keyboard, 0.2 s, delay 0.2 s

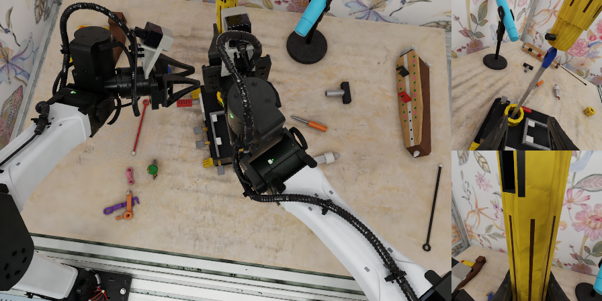R -1 434 314, -18 1 98, 98 0 18, 30. L -72 566 300, 94 25 22, 30 -37 -88, 42. Camera 764, -1 97 25, 100 1 0

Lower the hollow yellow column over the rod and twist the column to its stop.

R> f5 s1 x30 L> x1
